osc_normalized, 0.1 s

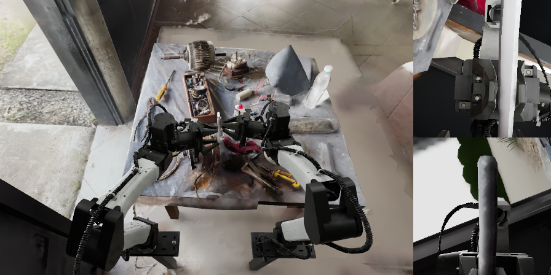R 320 -17 240, 24 97 -10, -36 -1 -93, 13. L 279 -5 240, 29 -94 -15, 40 -2 92, 46. Camera -154 20 884, 55 1 -83, 1 -100 -1

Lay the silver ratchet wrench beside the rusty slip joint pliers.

[0.000, 0.000, 0.000, 0.000, 0.000, 0.000, 1.00, 0.000, 0.000, 0.000, 0.000, 0.000, 0.000, 0.04]
